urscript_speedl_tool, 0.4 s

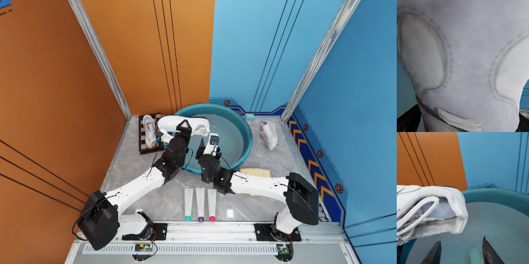R 43 611 450, 3 6 100, 98 21 -5, 49. L -68 586 505, 9 7 99, 21 -98 5, 94. Camera 882, 0 77 64, 100 0 0

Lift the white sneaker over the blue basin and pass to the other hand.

speedl(in_tool([0.000, 0.000, 0.000, 0.00, 0.00, 0.00]), a=5) # right
rq_move(127) # right
speedl(in_tool([0.001, 0.000, -0.002, 0.00, 0.00, 0.00]), a=5) # left
rq_move(115) # left
